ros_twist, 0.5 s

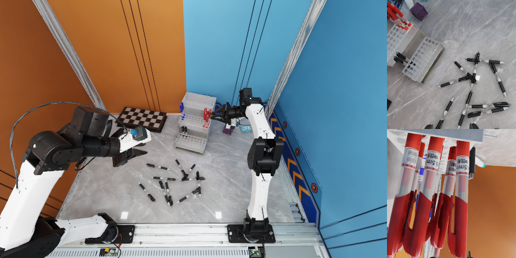R 493 -161 252, 21 88 -43, -98 18 -10, 23. L 189 114 404, 39 -63 -68, -92 -25 -29, 28. Camera -126 -55 878, 65 0 -76, 0 -100 0

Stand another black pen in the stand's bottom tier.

right_twist: {linear: {x: -0.099, y: 0.037, z: 0.094}, angular: {x: -0.51, y: -1.06, z: 0.60}}
right_gripper: {position: 0.028}
left_twist: {linear: {x: 0.000, y: 0.000, z: 0.000}, angular: {x: 0.00, y: 0.00, z: 0.00}}
left_gripper: {position: 0.028}
